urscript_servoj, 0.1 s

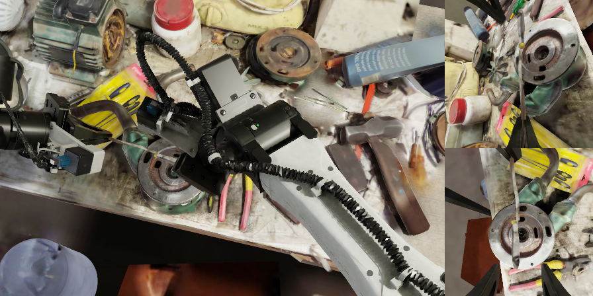R joints 45 113 97 -49 -17 -30, 299 60 151, 7 49 -87, 98 -18 -2, 45. L joints 4 83 46 -25 48 103, 315 204 132, 36 -72 -59, -79 10 -61, 2. Camera 72 -44 806, 37 9 -93, 23 -97 0
servoj([0.7852, 1.9732, 1.6949, -0.8619, -0.3023, -0.5268]) # right
rq_move(133) # right
servoj([0.0620, 1.4437, 0.8035, -0.4364, 0.8372, 1.7974]) # left
rq_move(249) # left

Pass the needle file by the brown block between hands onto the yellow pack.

servoj([0.7109, 1.8380, 1.5421, -0.8709, -0.2785, -0.5272]) # right
rq_move(131) # right
servoj([0.1445, 1.3740, 0.7986, -0.5515, 0.8531, 1.7867]) # left
rq_move(255) # left
